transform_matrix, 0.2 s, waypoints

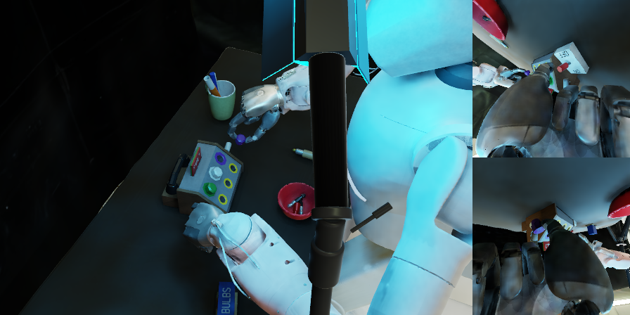R 467 -119 75, 25 42 -87, -91 -19 -36, 23, tips -40 -86 196, -37 -115 196, -20 -80 96, 0 -81 91, 19 -87 80. L 432 158 75, 7 -50 -87, 99 13 0, 38, tips -44 77 199, -42 125 199, -19 77 100, 2 78 95, 21 84 84. Camera 150 739 984, 25 -63 -73, -93 -36 0
right matrix: 0.318 -0.914 0.252 0.467 -0.887 -0.192 0.421 -0.119 -0.336 -0.357 -0.872 0.075; gripper: 0.023; thumb: -0.040 -0.086 0.196; index: -0.037 -0.115 0.196; middle: -0.020 -0.080 0.096; ring: 0.000 -0.081 0.091; little: 0.019 -0.087 0.080
left matrix: -0.112 0.991 0.067 0.432 0.859 0.131 -0.495 0.158 -0.500 0.002 -0.866 0.075; gripper: 0.038; thumb: -0.044 0.077 0.199; index: -0.042 0.125 0.199; middle: -0.019 0.077 0.100; ring: 0.002 0.078 0.095; little: 0.021 0.084 0.084

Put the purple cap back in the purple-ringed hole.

right matrix: 0.508 -0.815 0.279 0.466 -0.829 -0.376 0.414 -0.097 -0.232 -0.442 -0.867 0.087; gripper: 0.010; thumb: -0.040 -0.085 0.196
left matrix: -0.111 0.992 0.067 0.433 0.859 0.130 -0.495 0.158 -0.500 0.002 -0.866 0.075; gripper: 0.041; index: -0.042 0.124 0.199
